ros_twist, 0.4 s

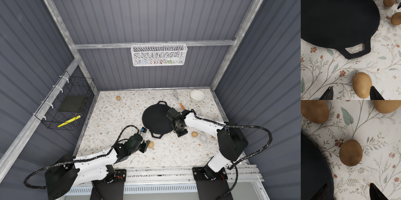R 253 -149 76, 15 -10 -98, -92 -38 -10, 54. L 192 80 83, 56 -51 -66, -58 -81 13, 50. Camera -132 45 890, 64 0 -77, -2 -100 -2

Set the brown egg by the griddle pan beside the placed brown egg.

right_twist: {linear: {x: 0.009, y: -0.024, z: -0.002}, angular: {x: 0.00, y: -0.02, z: -0.06}}
right_gripper: {position: 0.055}
left_twist: {linear: {x: -0.048, y: -0.031, z: -0.002}, angular: {x: -0.02, y: -0.02, z: -0.07}}
left_gripper: {position: 0.049}
